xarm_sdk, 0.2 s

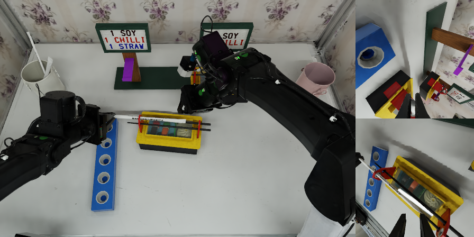R 357 -26 148, 10 50 -86, 39 -82 -43, 17. L 361 186 104, 66 -43 -62, 66 -6 75, 4. Camera 8 -9 717, 49 0 -87, 0 -100 0
right.set_servo_cartesian([357.3, -25.9, 147.7, -153.4, -16.1, 17.4])
right.set_gripper_position(171)
left.set_servo_cartesian([361.3, 185.8, 103.7, 129.7, 14.2, 68.6])
left.set_gripper_position(44)

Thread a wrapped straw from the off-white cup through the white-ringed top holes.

right.set_servo_cartesian([357.1, -26.0, 147.5, -153.4, -16.0, 17.5])
right.set_gripper_position(176)
left.set_servo_cartesian([356.8, 175.0, 102.8, 129.2, 14.1, 70.0])
left.set_gripper_position(0)
